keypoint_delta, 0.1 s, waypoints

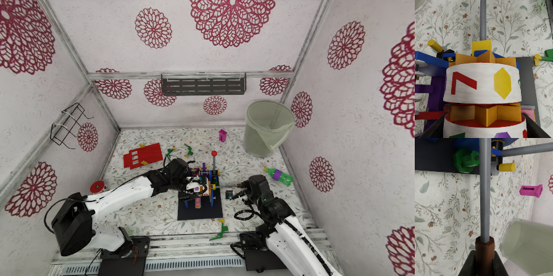R 174 736 336, -22 70 68, -4 -70 71, 16. L -46 738 322, 63 76 15, 5 16 -99, 72. Camera 884, 0 76 65, 100 0 0

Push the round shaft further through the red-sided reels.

R500500500499489511501512488 L500499501501499507499500498
